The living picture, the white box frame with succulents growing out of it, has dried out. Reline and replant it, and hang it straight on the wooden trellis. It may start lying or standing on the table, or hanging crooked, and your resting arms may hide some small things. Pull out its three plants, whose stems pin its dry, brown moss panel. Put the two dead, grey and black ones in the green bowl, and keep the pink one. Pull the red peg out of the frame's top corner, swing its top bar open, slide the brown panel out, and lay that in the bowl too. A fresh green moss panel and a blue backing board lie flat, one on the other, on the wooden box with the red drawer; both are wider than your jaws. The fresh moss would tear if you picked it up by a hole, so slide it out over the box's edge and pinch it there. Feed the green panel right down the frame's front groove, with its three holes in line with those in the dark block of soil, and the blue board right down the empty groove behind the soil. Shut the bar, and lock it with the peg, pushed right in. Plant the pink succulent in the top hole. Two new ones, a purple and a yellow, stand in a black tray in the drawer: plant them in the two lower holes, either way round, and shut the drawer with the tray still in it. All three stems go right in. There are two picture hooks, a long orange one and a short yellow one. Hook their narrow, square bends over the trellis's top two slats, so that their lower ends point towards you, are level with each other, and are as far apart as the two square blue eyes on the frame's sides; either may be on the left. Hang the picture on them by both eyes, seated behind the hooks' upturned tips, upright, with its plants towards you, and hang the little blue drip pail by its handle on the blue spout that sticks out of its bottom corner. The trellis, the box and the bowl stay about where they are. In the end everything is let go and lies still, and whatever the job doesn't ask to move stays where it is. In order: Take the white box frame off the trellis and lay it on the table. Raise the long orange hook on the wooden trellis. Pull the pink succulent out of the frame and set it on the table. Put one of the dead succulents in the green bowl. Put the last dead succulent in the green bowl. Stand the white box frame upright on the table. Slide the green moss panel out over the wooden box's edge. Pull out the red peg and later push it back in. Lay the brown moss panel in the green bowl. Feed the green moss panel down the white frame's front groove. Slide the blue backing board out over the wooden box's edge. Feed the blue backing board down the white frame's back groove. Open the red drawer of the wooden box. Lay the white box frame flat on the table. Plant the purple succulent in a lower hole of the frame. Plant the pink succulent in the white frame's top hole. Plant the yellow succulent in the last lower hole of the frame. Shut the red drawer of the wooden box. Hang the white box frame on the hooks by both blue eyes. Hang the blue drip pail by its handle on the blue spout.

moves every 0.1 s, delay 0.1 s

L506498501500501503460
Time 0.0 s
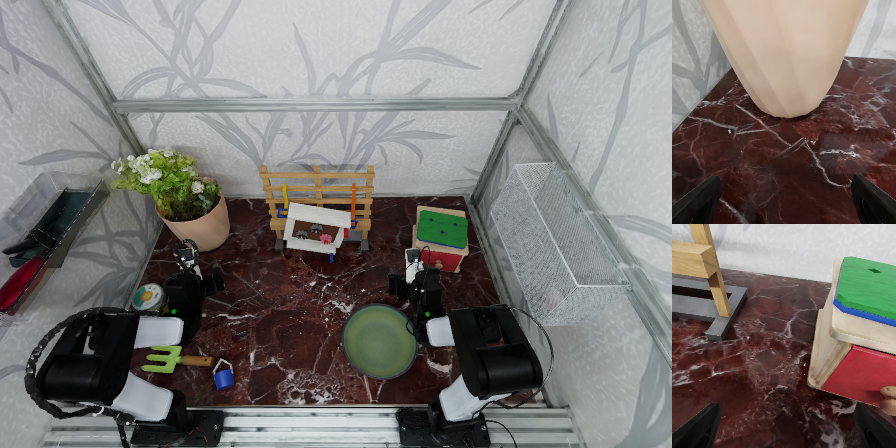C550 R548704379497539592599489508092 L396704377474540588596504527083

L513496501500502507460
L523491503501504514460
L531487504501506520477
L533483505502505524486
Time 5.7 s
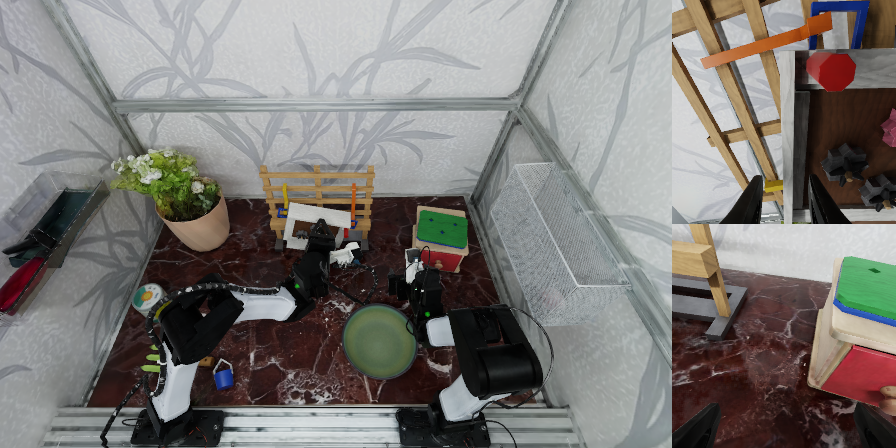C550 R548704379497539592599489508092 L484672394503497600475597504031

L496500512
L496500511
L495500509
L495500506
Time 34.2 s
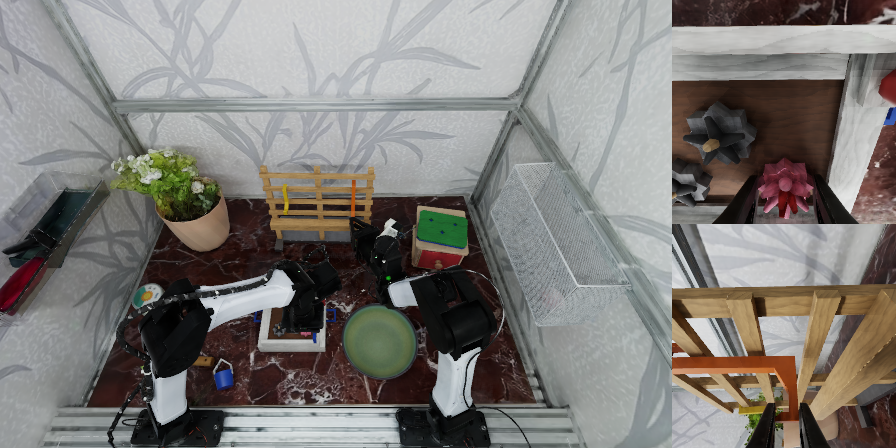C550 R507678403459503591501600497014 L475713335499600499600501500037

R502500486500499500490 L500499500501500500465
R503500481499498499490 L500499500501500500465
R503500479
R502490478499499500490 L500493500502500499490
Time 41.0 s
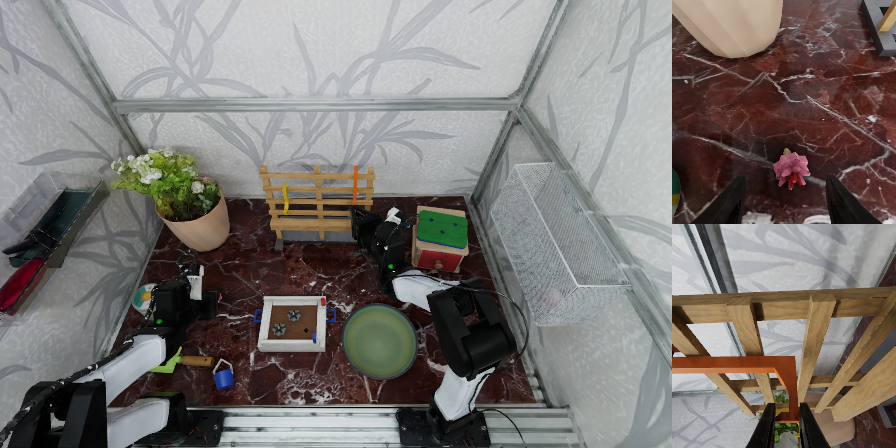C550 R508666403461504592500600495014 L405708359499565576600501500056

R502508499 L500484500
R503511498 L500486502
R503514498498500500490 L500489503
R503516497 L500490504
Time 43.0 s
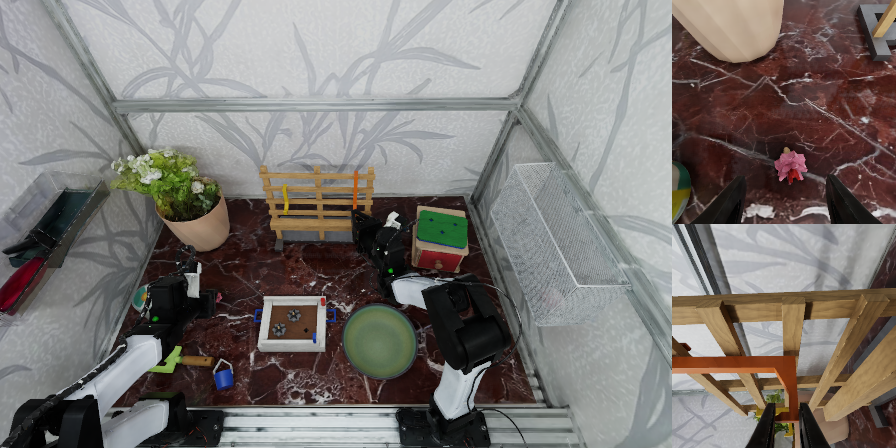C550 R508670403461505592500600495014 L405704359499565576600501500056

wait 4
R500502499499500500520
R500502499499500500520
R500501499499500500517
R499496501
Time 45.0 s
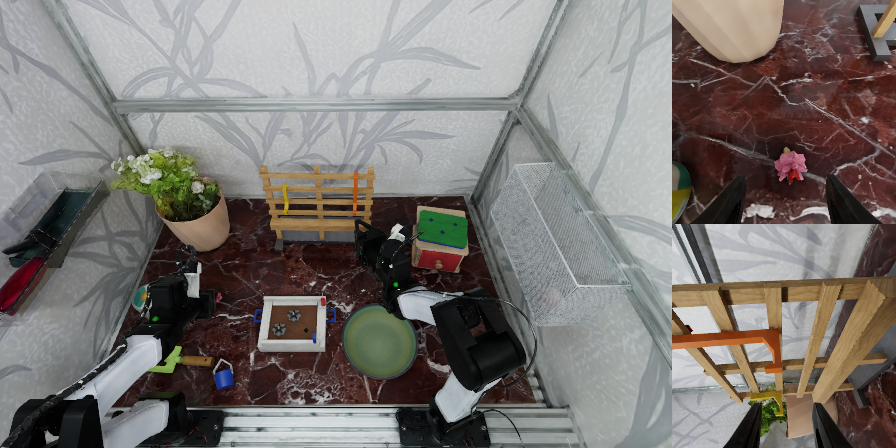C550 R510672393461508592502600492043 L405704359499565576600501500056

R485498481496492491508
R479506477492489485500
R474512473489486480500
R472513473488485478500
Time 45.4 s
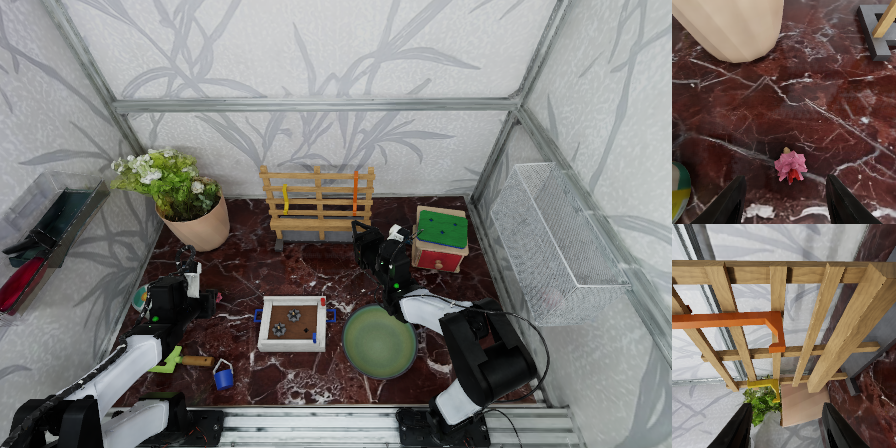C550 R507673388456517588511598486047 L405704359499565576600501500056

R472512474488484477500
R473513473488484477500
R475515471488484476500
R476517470487484476500
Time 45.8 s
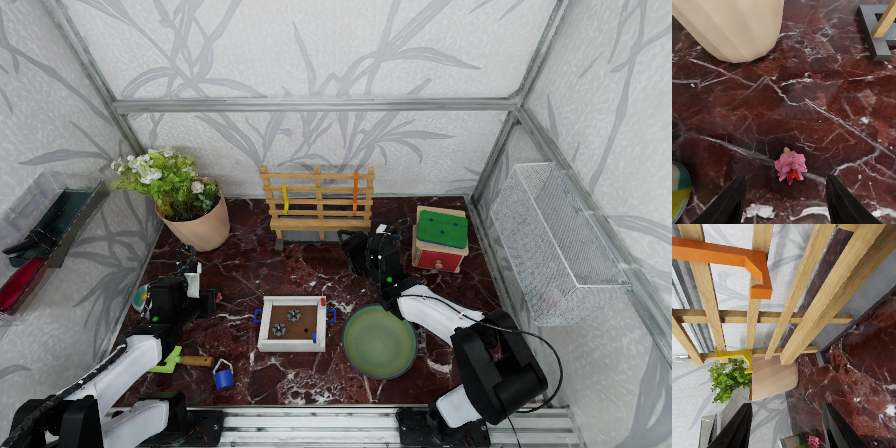C550 R498676382449536578533592479047 L405704359499565576600501500056

R477517469487483476500
R478515469487483476500
R479517469487484476500
R480522469486484476500
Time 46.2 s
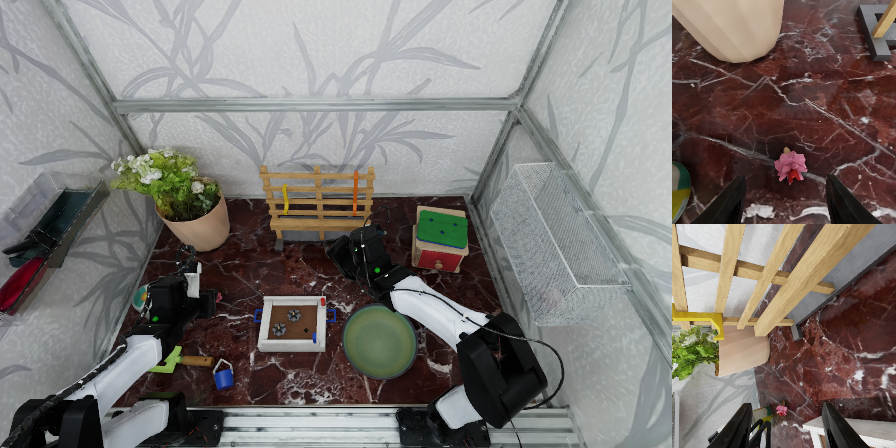C550 R490676375447554565553581477047 L405704359499565576600501500056

R481529468485484475500
R483532468484484474500
R484531468485485474500
R484528468486485474500
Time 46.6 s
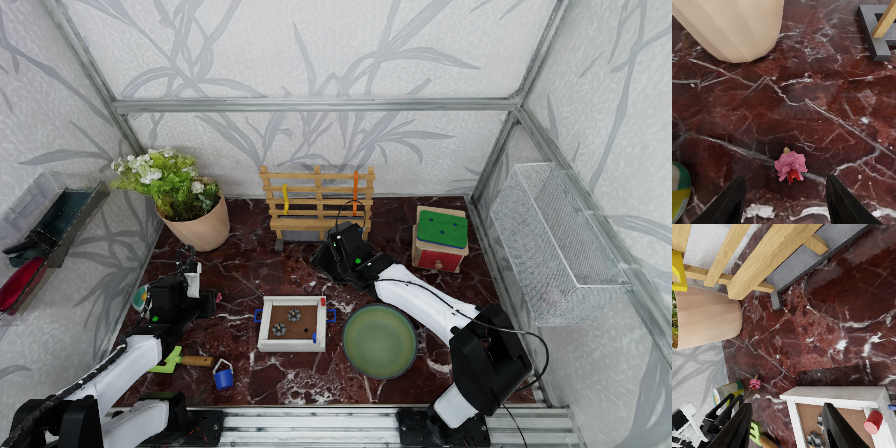C550 R481682367451574546574563478047 L405704359499565576600501500056

R486528468486485473500
R488528468486485473500
R490528468486485473500
R491528467486485473500
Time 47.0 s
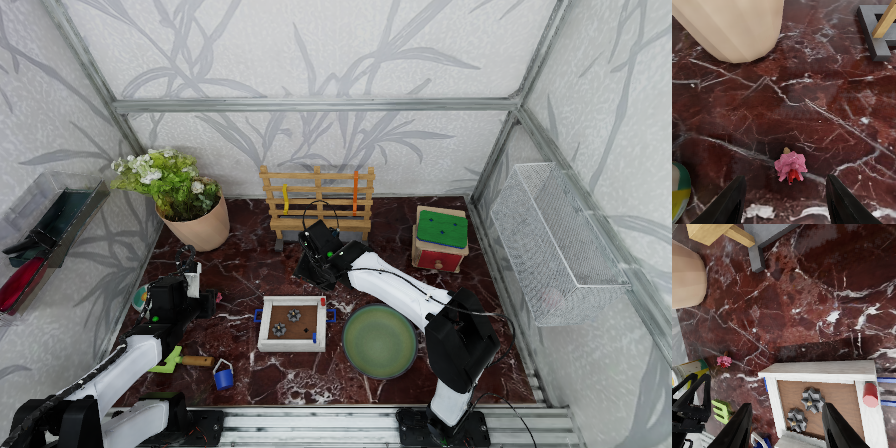C550 R474687361460586532587547482047 L405704359499565576600501500056

R492530467486485473500
R494530468487486474500
R501525473489490479500
R505524476491491481500
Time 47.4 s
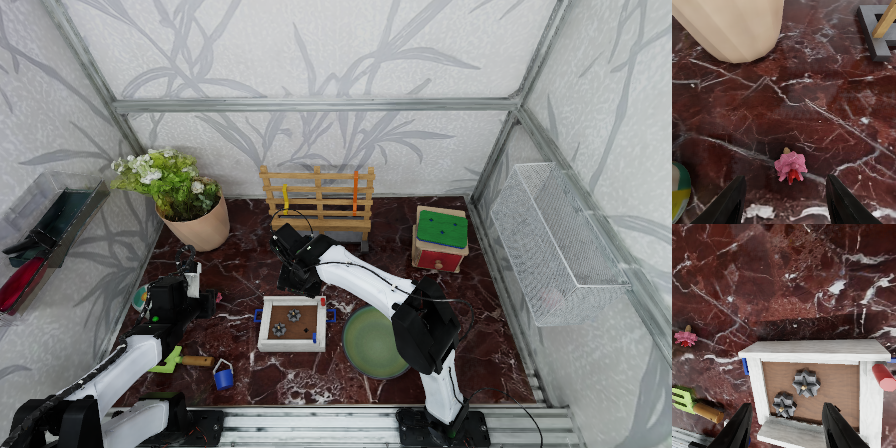C550 R467694353475595516596526491047 L405704359499565576600501500056

R506521480492493483500
R503519483494493485500
R503517485495494487500
R505516485495494489500
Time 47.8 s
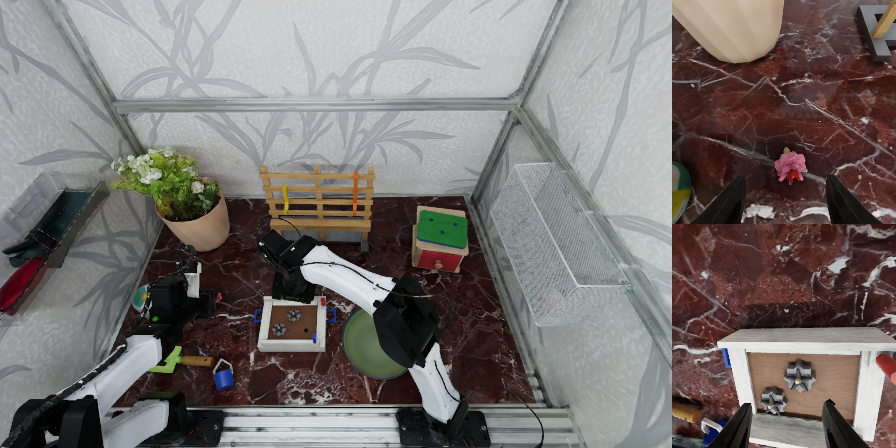C550 R466699350483598511598517495047 L405704359499565576600501500056

R505513488496495490500
R504513489496495491500
R503513489497496491500
R503514488497496491500
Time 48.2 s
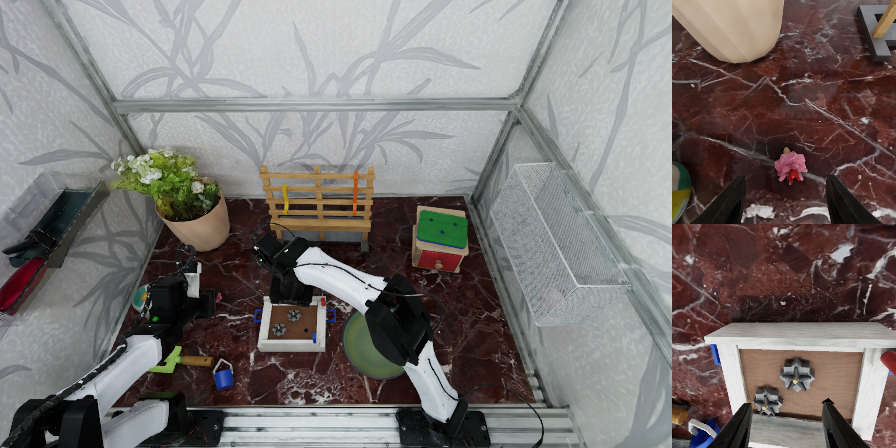C550 R466701349487599508599514497047 L405704359499565576600501500056

R503514488496496490500
R504511490497496492500
R505509492498497493500
R507507492498497493500
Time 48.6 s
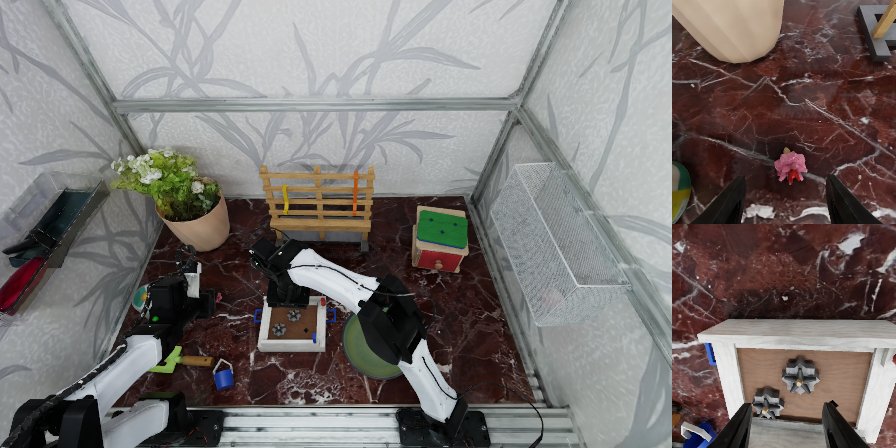C550 R465702348489599507599512499047 L405704359499565576600501500056

R507506492498497493500
R507506492498498493500
R506506492498498494500
R506506493498498495500
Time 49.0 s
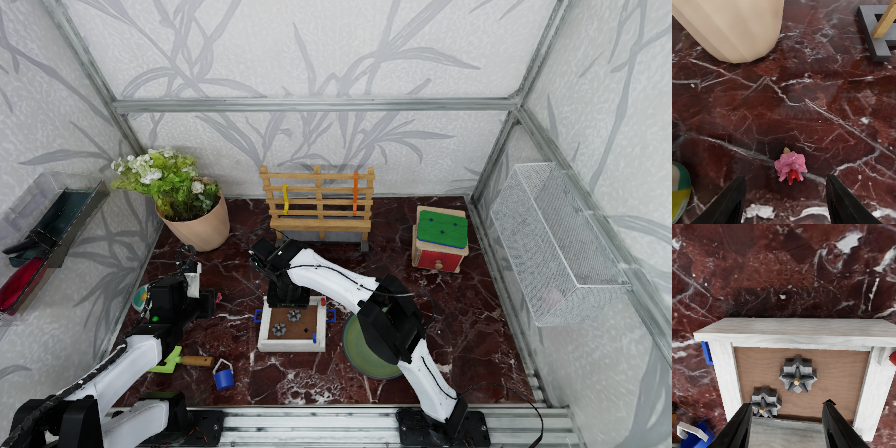C550 R465703347491599506600509499047 L405704359499565576600501500056

R504504496499499496500
R503502498
hold
hold
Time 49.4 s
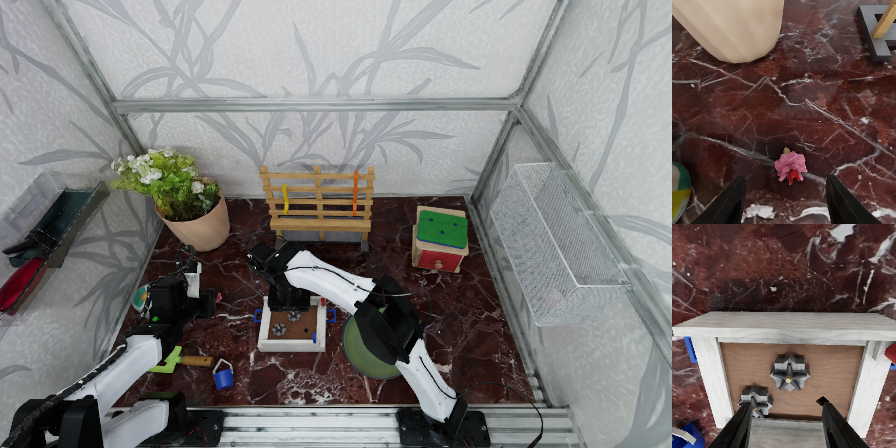C550 R467704346495600505600505501047 L405704359499565576600501500056

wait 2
R500507502500500502500
R501514502
R501517502500501503500
R502517502
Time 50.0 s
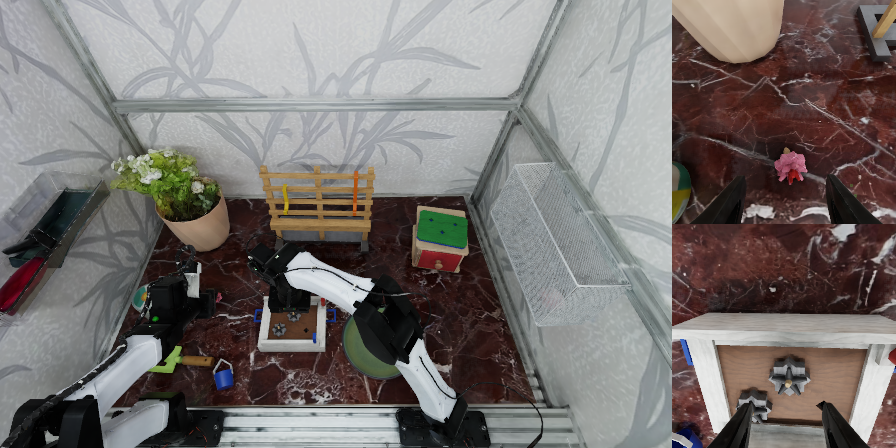C550 R467708346496600504600504501047 L405704359499565576600501500056

R499512504501501504500
R497509504501501504500
R497508503501501504500
R499506503500501503500
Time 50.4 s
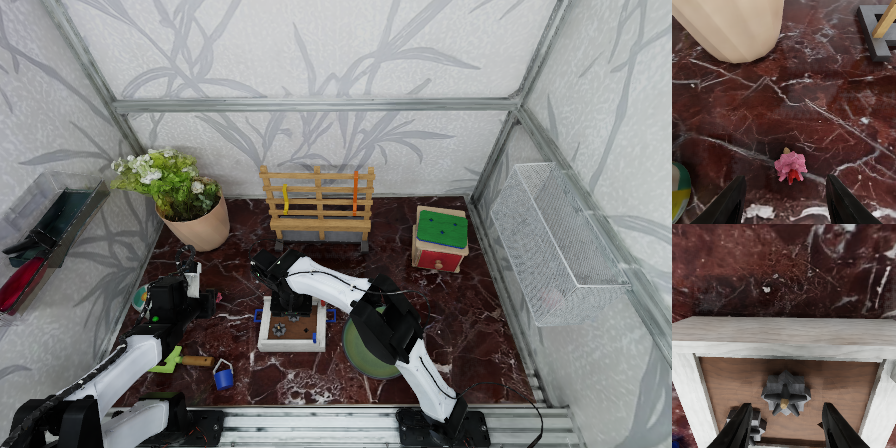C550 R467711346494600506600506501047 L405704359499565576600501500056

R500508502
R500509502
R500510501
R502509500
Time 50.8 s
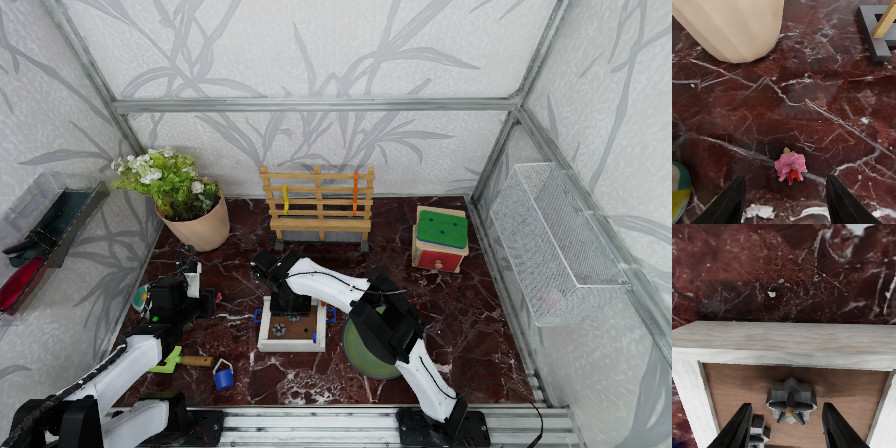C550 R466712347493600506600507501047 L405704359499565576600501500056

R502508500
R503508499
R502507499
R503507499
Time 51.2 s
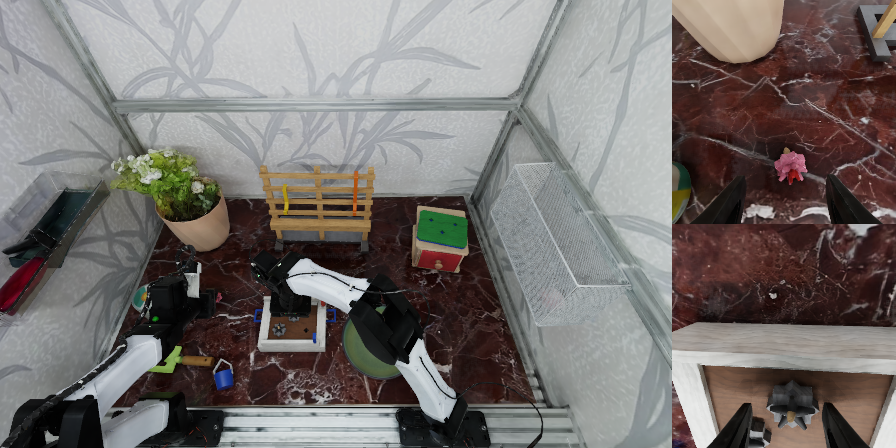C550 R466713347493600507600507501047 L405704359499565576600501500056

R502505499
R501503500
hold
hold
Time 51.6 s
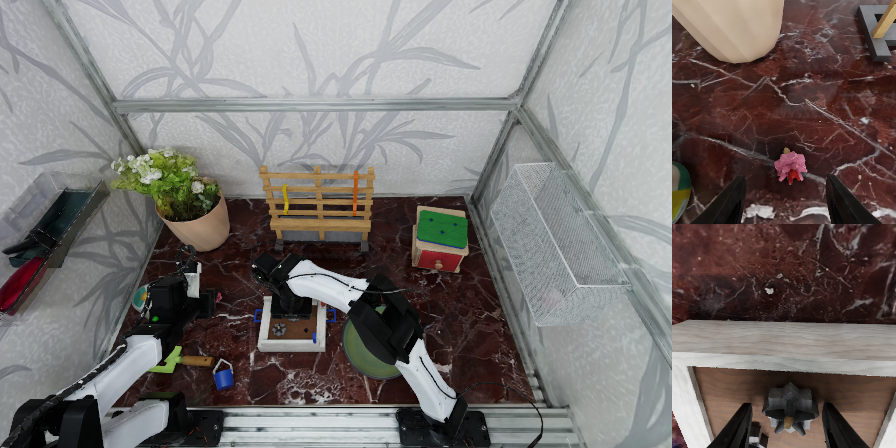C550 R466714346492600505600508501047 L405704359499565576600501500056

hold
hold
hold
hold
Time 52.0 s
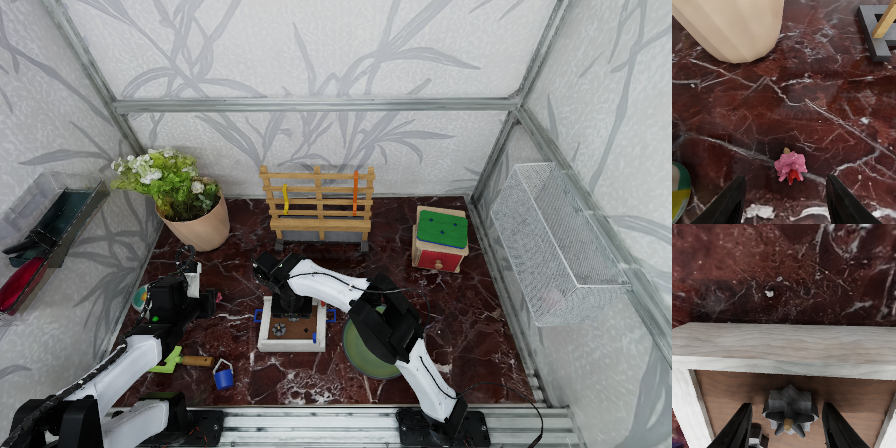C550 R466714346492600505600508500047 L405704359499565576600501500056

hold
R500501499500500500460
R500500500500500500460
R500500500500500500464
R500500499500500500464
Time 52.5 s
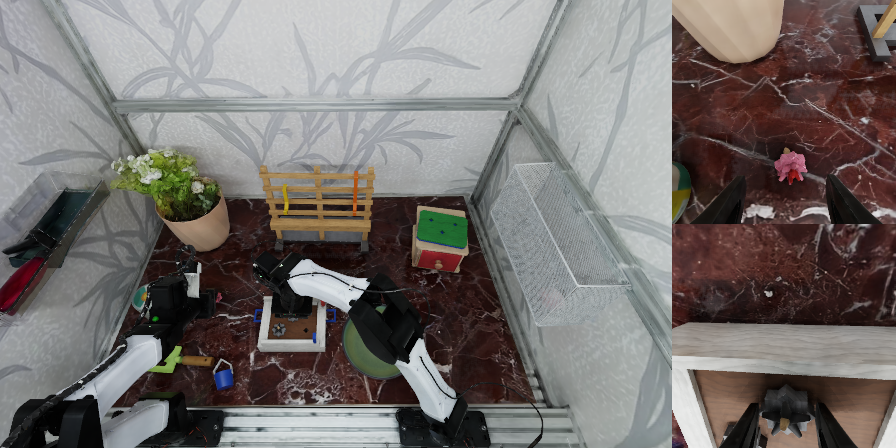C550 R466714346492600505600508500037 L405704359499565576600501500056

R500500500500500500464
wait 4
R500494499501500501490
R500488499502500502490
R501477499501500501490
R503465499500500500490
R520452497502500499490
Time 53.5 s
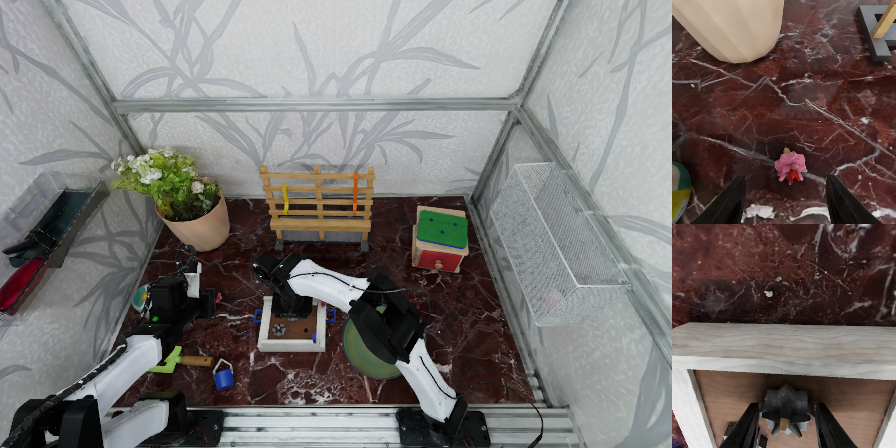C550 R467713346492600505600508500037 L405704359499565576600501500056

R536443495504500499490
R548445492505500499490
R553448489505500498490
R547456491506499498490
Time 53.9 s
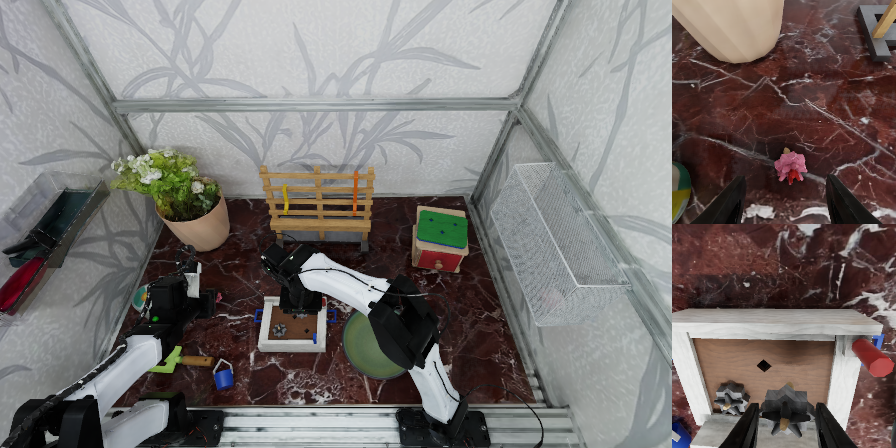C550 R479699344494600507600506499037 L405704359499565576600501500056

R532469494505498499490
R533475493505498498490
R537477491505498499490
R544475488506499499490
